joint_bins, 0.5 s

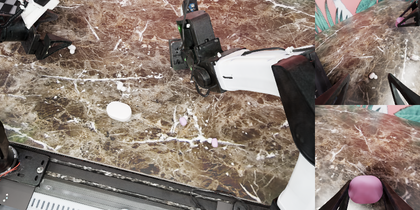R joints 40 107 53 10 13 12, 374 -34 43, 68 28 -68, 38 -92 1, 59. L joints 18 84 35 -8 46 51, 322 276 78, 57 -58 -58, -74 -67 -4, 83. Camera -94 -70 700, 40 10 -91, 23 -97 0

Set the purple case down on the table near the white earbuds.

126 138 143 123 74 81 144 121 176 187 29 145 231 225
